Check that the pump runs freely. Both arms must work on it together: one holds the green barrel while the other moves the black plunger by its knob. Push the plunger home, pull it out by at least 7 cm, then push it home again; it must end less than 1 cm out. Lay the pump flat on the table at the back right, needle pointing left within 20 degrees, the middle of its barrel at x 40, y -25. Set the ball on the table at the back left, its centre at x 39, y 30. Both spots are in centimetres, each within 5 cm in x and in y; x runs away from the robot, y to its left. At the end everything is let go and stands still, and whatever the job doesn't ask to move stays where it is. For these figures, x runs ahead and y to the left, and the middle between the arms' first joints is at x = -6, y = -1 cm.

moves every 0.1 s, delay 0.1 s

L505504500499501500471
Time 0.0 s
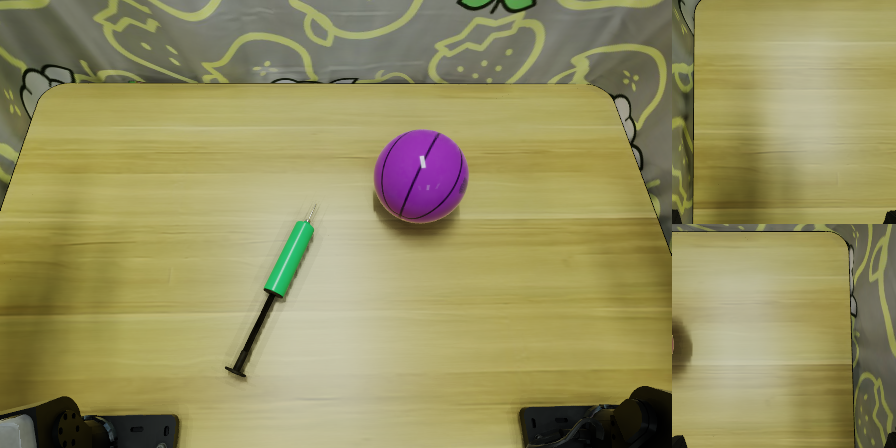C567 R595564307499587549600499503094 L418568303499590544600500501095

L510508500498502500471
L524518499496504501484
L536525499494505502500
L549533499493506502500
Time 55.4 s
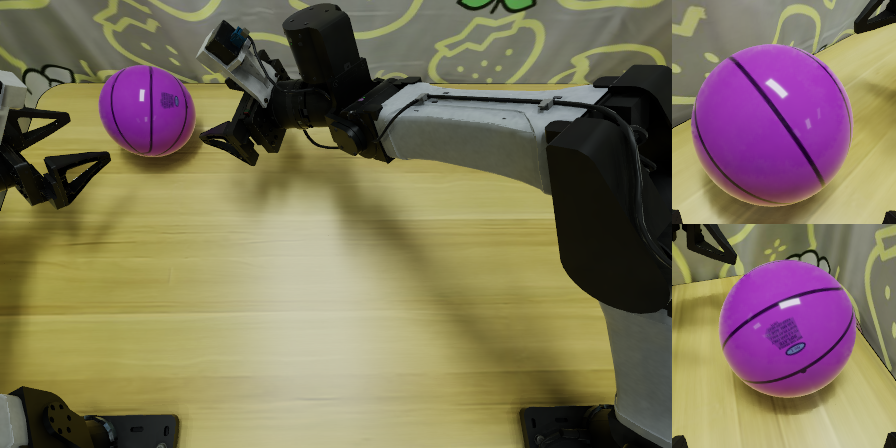C567 R461612338410538521523500597094 L418614327562538569575498434094

R499504500
R499504500
R499504500
R499504500
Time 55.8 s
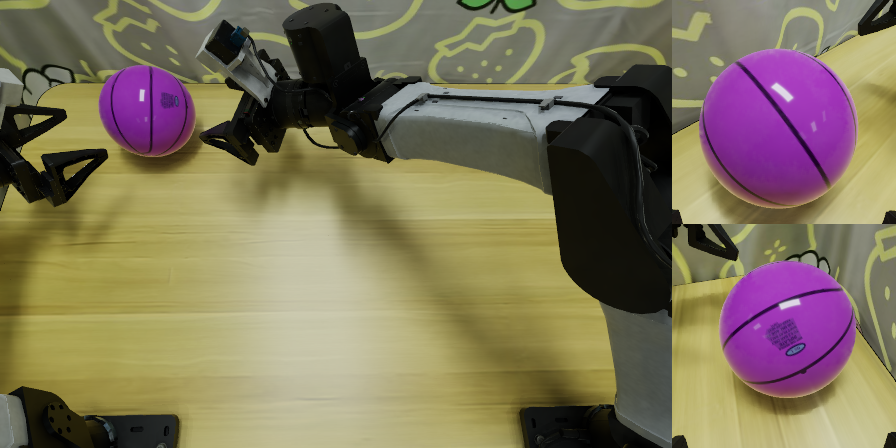C567 R461612338410538521523500597094 L418614328562538569575499434094

R499504500
R499504500
R499504500
R499504500 L501502500
R499503500
R500503500
R500503500
R500503500
R499503500
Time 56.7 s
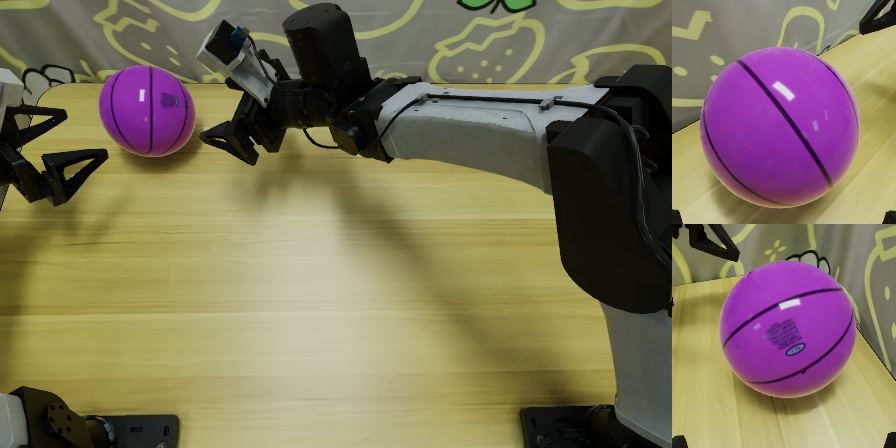C567 R461612338410538521523500597094 L418614328562538569575499434094

R499503500
R500503501
R500503501
hold
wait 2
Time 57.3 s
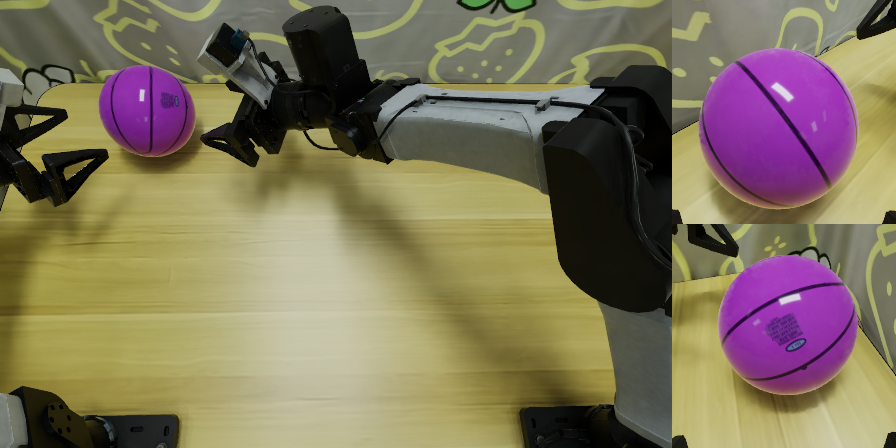C567 R461613338410539521523501597094 L418614328562537569575498434094

R499498500
R499498500
hold
hold
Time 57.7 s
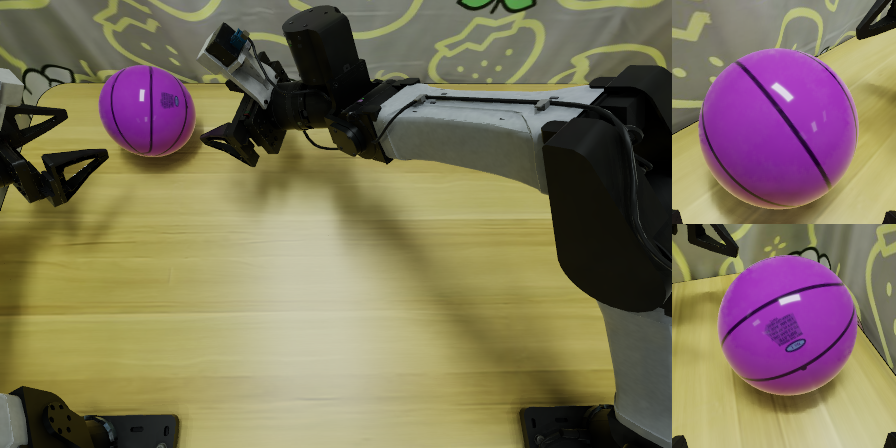C567 R461613338410538521523501597094 L418614328562537569575498434094

hold
hold
hold
hold
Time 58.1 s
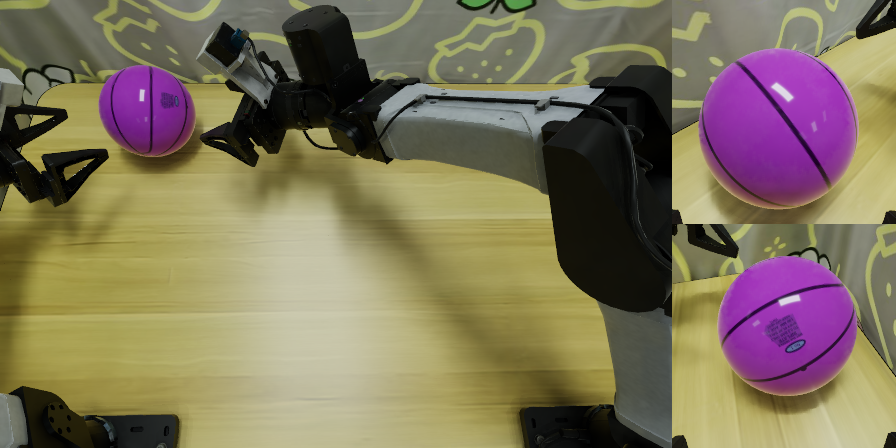C567 R461613338410538521523501597094 L418614328562537569575498434094

done
